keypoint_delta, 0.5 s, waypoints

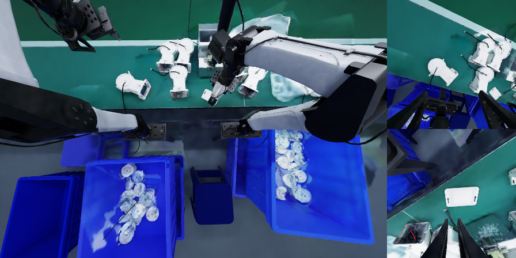R 125 483 267, -1 100 3, -85 -3 52, 19. L -298 310 345, -2 95 31, 93 -10 35, 95. Camera 569, 0 99 17, 100 0 0

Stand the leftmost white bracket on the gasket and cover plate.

R584473495401487444437483518 L494579513485515484565509380
